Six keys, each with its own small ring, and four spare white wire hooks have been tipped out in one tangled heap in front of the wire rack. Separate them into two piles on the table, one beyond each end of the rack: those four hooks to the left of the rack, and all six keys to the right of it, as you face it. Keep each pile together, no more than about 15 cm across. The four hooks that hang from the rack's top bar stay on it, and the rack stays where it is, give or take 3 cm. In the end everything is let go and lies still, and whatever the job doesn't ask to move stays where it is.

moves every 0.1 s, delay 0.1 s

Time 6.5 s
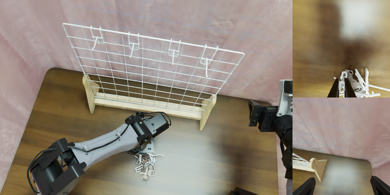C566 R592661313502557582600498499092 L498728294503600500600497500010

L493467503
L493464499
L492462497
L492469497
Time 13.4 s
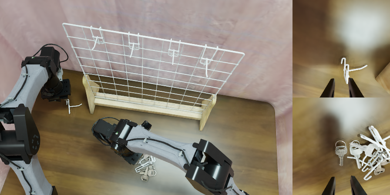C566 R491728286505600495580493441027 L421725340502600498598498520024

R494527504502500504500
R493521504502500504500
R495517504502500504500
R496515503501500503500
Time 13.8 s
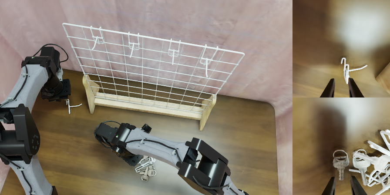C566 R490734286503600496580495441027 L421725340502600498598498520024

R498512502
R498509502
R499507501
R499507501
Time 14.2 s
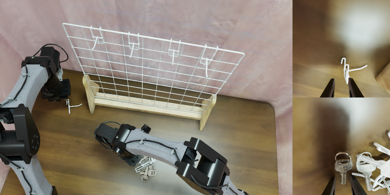C566 R490735287503600497580496441027 L421725340502600498598498520025

R499507501
R499507501
R499507500
R499507500
R500507500
R500507500
R500507500
R499507500
R499507500
R499507500501500501495
R499507500501500501495
R500507500500500501494
R501507500500500500494
R501507500500500500494
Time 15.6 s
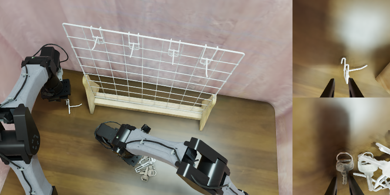C566 R490735287502600497580497441017 L421725340502600498598498520025

R500507499500500500494
R500507500500500500494
R501507500500500500495
R501507501501500500495
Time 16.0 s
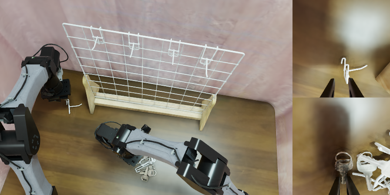C566 R490735286502600496580496441010 L421725340502600498598498520025

R500507501501500500495
R500500501501500500495
R501492501501500500495
R500483502501500500495
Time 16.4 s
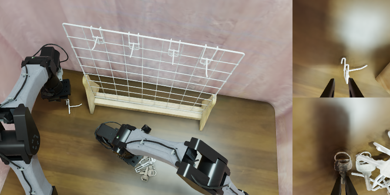C566 R490735286502600496580496441008 L421725340502600498598498520025

R499474502501500501507
R499465502
R500457502
R502462501
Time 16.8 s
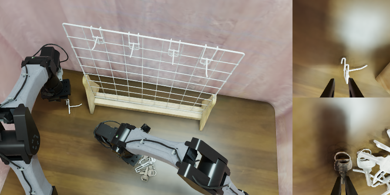C566 R489732287502600496580496441008 L421725340502600498598498520025

R504469500
R505474498
R503475499
R502475500
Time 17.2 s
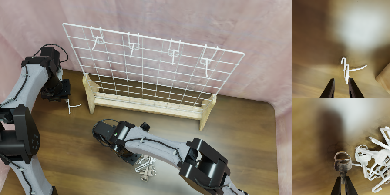C566 R489731287503600496580495441008 L421725340502600498598498520025

R501475501
R500477501
R500483501
R501493500
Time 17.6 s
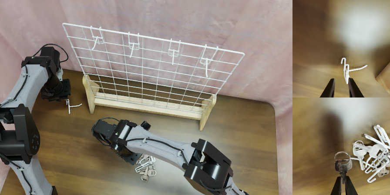C566 R489724287501600497580498441008 L421725340502600498598498520025

R502501500
R501504500
R500504501
R500504501
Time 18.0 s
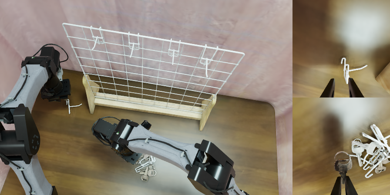C566 R490723287501600497580497441008 L421725340502600498598498520025

R500503501
R500503501
R500503501
R500503501
R500503500
R500503500
R516504499 L504500486
R533504497 L508499471
R556503494 L514499450
R565494497502501503500 L518497439
R568491500504501506500 L524498436
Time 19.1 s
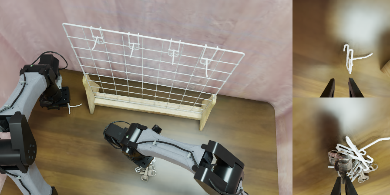C566 R507727282507600493579490440008 L423724326502600496598499520025

R567494500504500506500 L527500437
R568499499504498505500 L532502441502504500500
R569502499503497504500 L537502443501508500500
R571502503503497504500 L544502450500519500500
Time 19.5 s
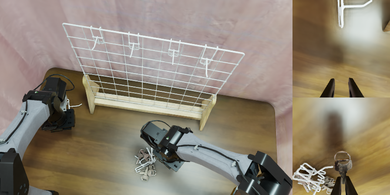C566 R532726281504600494577493437008 L432723306502600498599498513025

R572502506503496503500 L547503455500526500500
R572502514503495503500 L551504462498532500500
R571503518503494502500 L553505465497534501500
R569504528502492501500 L556504473497536501500
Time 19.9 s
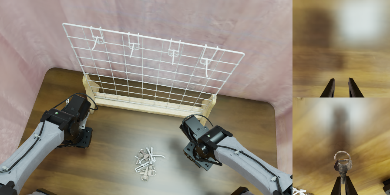C566 R557726285501600496573497432008 L450721295503600500598498479025

R566504534501490500500 L557504478497537502500
R558504544501488500500 L559503487497537502500
R551503555502488500500 L561503492497538502500
R538508556505488500500 L561504493497538503500
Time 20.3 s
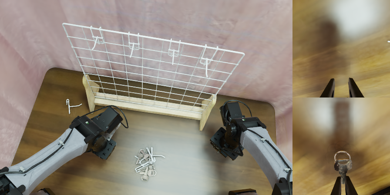C566 R578727295501600492572494431008 L470721291503600500581498442025

R530515549506490500500 L560504492497539503500
R516520530505491500500 L559505491497540504500
R508520520504494500500 L557505490497541505500
R503513515505496500500 L554506489497541506500
